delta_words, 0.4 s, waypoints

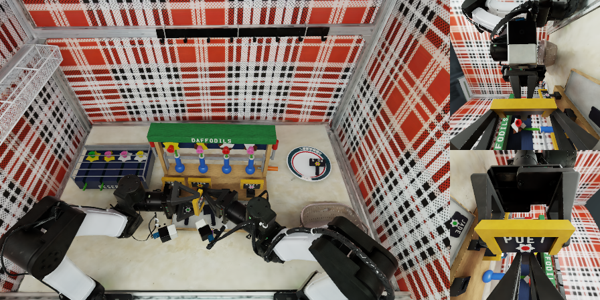R -59 677 397, -80 2 60, -1 -100 2, 13. L -88 677 366, 100 0 -3, 0 100 -1, 77. Camera 877, -1 77 64, 100 1 0

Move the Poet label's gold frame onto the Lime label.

R left 1 up 1 near 1 tipaway 0 close 13 L left 9 near 21 tipaway 0 close 41
